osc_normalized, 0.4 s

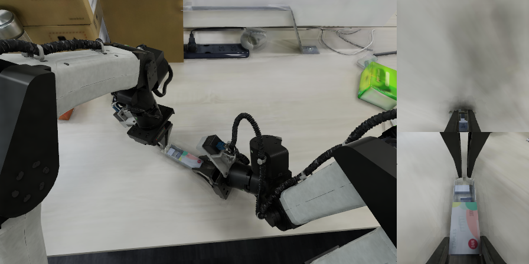R 269 -51 17, 49 74 -46, 83 -56 -1, 31. L 331 41 22, -15 -22 -96, 84 -55 0, 9. Camera 44 1 543, 52 -9 -85, -9 -99 5

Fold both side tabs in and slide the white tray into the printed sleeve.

[0.000, 0.000, 0.000, 0.000, 0.000, 0.000, 0.40, -0.104, -0.150, -0.001, 0.020, 0.042, 0.011, 0.82]
